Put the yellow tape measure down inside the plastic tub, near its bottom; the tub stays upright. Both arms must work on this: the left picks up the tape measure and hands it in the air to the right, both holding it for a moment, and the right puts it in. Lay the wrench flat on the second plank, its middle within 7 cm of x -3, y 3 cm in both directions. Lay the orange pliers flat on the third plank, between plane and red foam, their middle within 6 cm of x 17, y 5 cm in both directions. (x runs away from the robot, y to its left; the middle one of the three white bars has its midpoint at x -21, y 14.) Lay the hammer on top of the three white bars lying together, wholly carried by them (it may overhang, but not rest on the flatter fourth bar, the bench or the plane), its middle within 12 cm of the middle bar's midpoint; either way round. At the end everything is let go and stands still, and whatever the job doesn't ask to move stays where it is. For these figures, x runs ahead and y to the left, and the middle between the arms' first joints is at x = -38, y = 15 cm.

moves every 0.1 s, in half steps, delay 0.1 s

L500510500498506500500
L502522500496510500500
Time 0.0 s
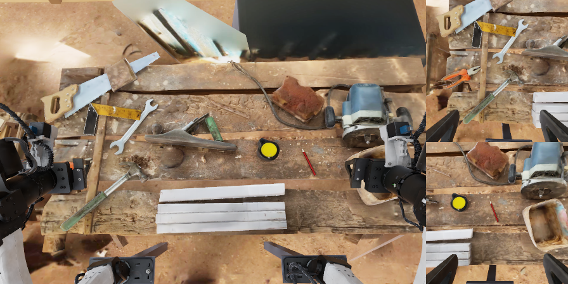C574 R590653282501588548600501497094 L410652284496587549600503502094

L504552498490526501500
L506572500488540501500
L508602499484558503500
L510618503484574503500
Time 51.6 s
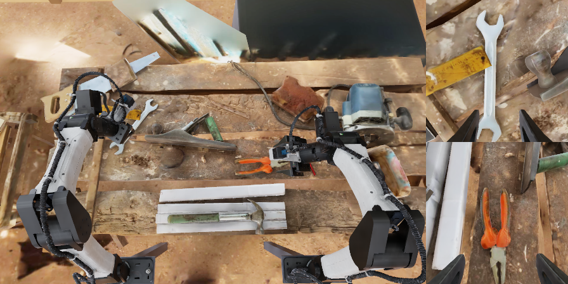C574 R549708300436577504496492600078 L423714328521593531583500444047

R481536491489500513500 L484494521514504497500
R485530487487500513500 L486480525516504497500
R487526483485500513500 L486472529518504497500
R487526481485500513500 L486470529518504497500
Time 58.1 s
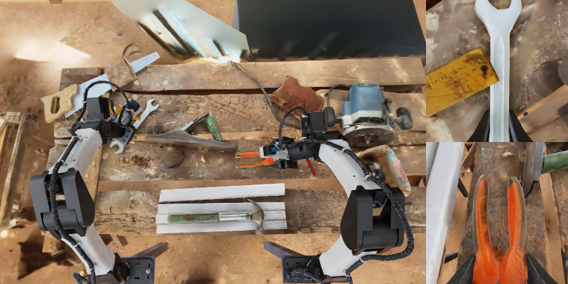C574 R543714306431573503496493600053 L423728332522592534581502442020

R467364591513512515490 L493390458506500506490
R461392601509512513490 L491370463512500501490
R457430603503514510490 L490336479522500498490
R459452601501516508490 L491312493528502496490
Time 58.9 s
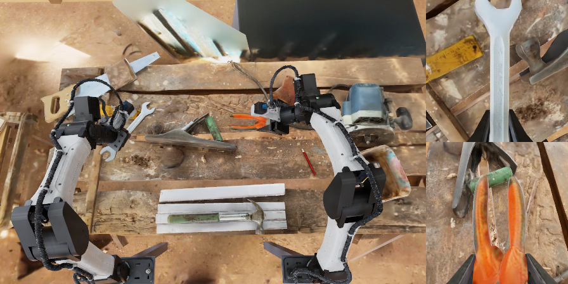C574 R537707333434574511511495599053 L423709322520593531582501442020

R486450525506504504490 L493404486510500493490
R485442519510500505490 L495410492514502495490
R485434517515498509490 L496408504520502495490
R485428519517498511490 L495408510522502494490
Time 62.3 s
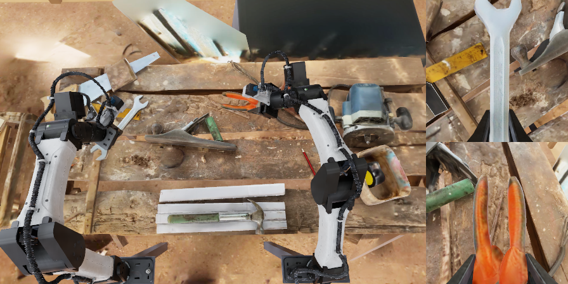C574 R531709350433570524522487597053 L422695320523591536582502443020

R496566577506518498490
R499562562502514496490
R501560544498510494490
R502548530496508494490
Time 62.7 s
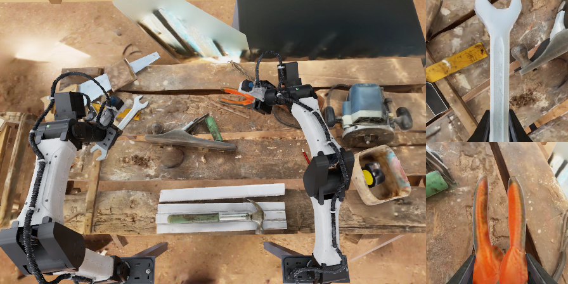C574 R529718358435570528527486595053 L422695320523591535582502443020

R503540518494506496490
R505532510494506496490
R505528510496506496490
R505526510496506496490
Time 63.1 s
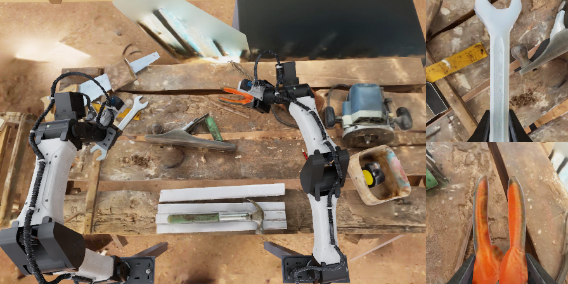C574 R529720359435570528527487595053 L422695320523591535582502443020

R505526510496506496490
R505526510496506496490
R505526510496506496490
R505524510498506496490
R504520506498504496490
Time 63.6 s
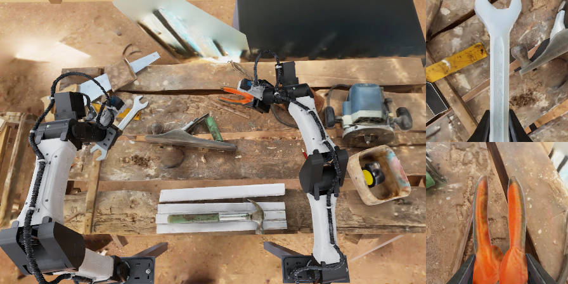C574 R529722360435571528528488595053 L422695320523591535582502443020

R502510504
R500500504
R500494504
R498494504
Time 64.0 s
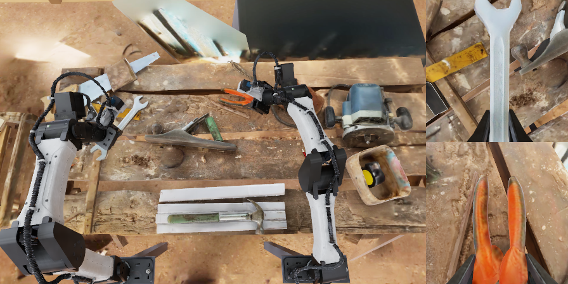C574 R530724360437572528530489595053 L422695320523591535582502443020

R500496502
hold
R500504496
R500504496
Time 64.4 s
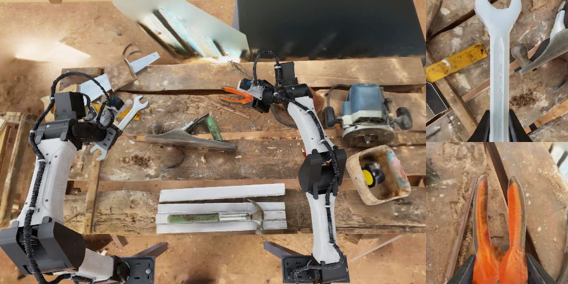C574 R529723361437572529530488595053 L422695320523591535582502443020

R500504496
R500504498
R500504498
R500504498
R500504498
R500504498
R500504498
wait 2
R500508498
R500510498
R498520498
R498532498
R498542498
R496544500
R496534504
R496524506
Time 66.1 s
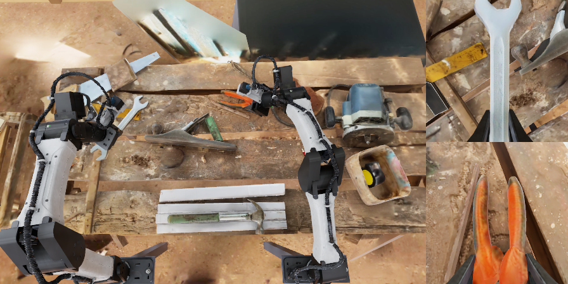C574 R529728360437573527530490595053 L422695320523591535582502443020

R498512506
R498504504
R500506502
R500506502
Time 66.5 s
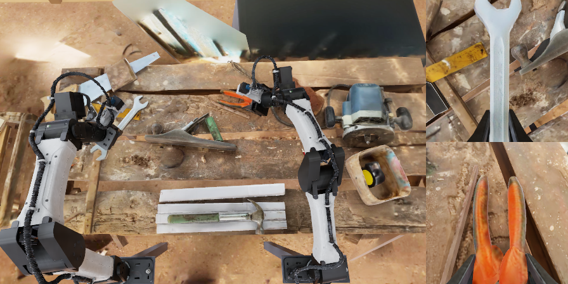C574 R529728360436572528529489595053 L422696320523591535582502443020

R500506502
R500506502
R500506502
R500506502
R500506502
R500506502
R502506500
R502504500
R502506498
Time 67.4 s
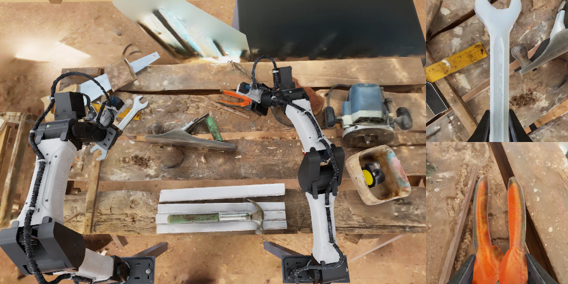C574 R529728361436571529529488595053 L422696320523591535582502443020

R504506498
R504506498
R510500493494502496490
R513496489492504497490
R515494489490504497514
R515492487490504497512
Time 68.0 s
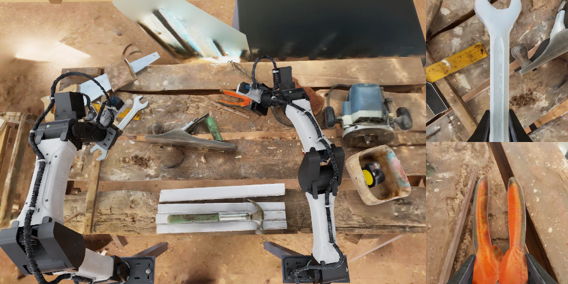C574 R529728361436571529529488595053 L422696320523591535582502443020

R515486487490504497511
R515478487492504499500
R517452483494504498500
R517428481496504498500
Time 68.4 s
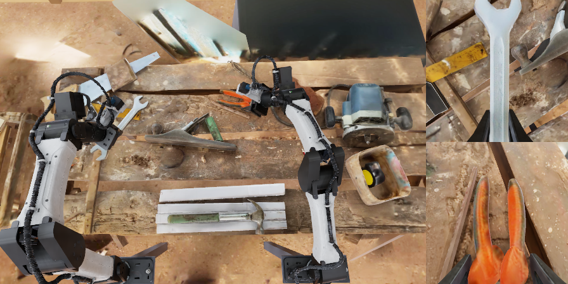C574 R529729360436571528529489595064 L422696320523591535582502443020

R520392472
R525364464498504500500
R540354443496508500500
R553356426492510499500
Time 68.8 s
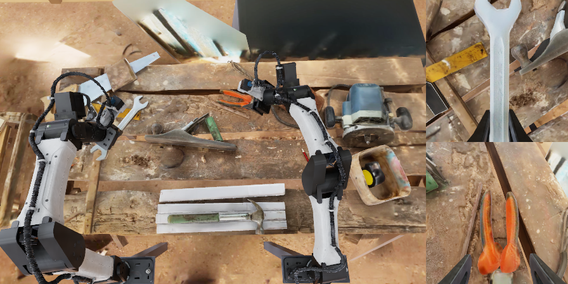C574 R529713358435569531529485594064 L422696320523591535582502443020

R571378409486518497500
R595396405482528497500
R627428394476542496500 L514500495500504500490
R645444393474552496500 L529502492500508500490
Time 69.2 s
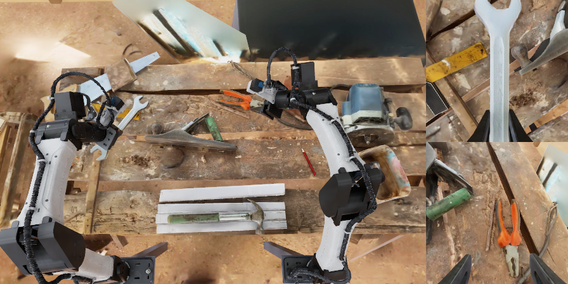C574 R538696343437570534537489592064 L422696320523591535582502443020

R649456393475556494500 L567502485502514500490
R647458399479558493500 L605496480504522500490
R645462399481558493500 L641486478508528499490
R647464395480558495500 L657470476512530499490
